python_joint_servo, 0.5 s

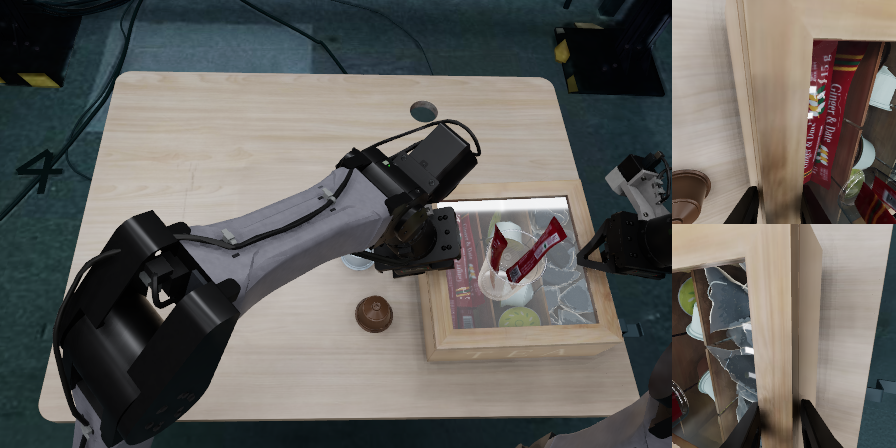R joints -38 100 75 -67 -22 -37, 284 -365 103, 21 33 -92, 2 -94 -34, 30. L joints -48 116 91 -42 15 -52, 285 -152 90, 5 -44 -90, -1 -90 44, 30. Camera 2 1 727, 47 -4 -88, -2 -100 3
right.servo_j([-0.660, 1.753, 1.318, -1.169, -0.387, -0.651])
right.gripper.move(0.030)
left.servo_j([-0.843, 2.031, 1.596, -0.738, 0.267, -0.905])
left.gripper.move(0.030)

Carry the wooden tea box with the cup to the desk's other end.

right.servo_j([-0.681, 1.839, 1.305, -1.203, -0.414, -0.649])
right.gripper.move(0.019)
left.servo_j([-0.860, 2.030, 1.547, -0.686, 0.216, -0.893])
left.gripper.move(0.019)
